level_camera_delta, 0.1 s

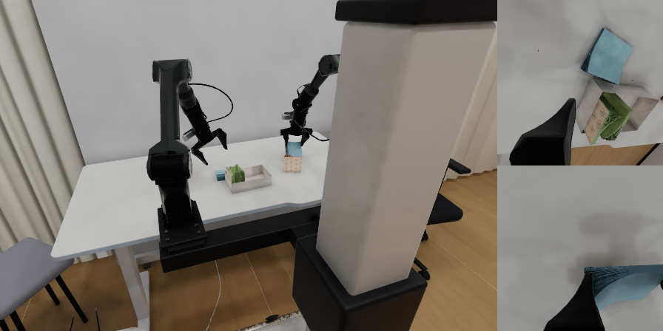R 202 562 1239, -5 95 32, 100 2 9, 68. L -145 516 1042, 34 94 8, 71 -31 64, 99. Camera 638, -1 48 88, 100 2 0

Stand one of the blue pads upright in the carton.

R474489506516479503460 L481501505504521506501
